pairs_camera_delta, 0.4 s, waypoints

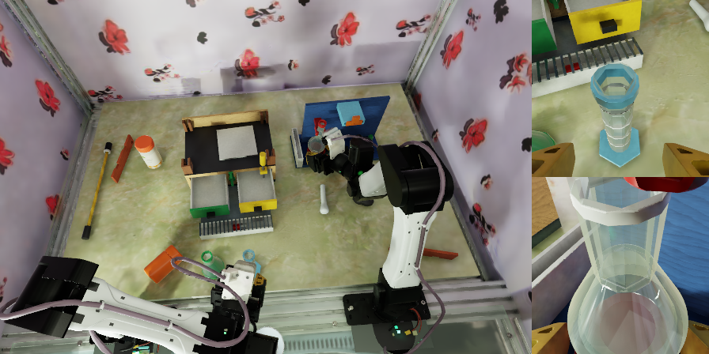R 162 -85 994, -54 -45 71, 81 -50 30, 59. L -46 223 719, 20 -46 87, 98 18 -12, 49. Camera 841, -2 -52 -85

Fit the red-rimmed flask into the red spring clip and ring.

R: position x=+0 y=-5 z=-3 rotation rx=+1.4 ry=+0.0 rz=-0.1 grip=-1 | L: position x=+0 y=+0 z=+0
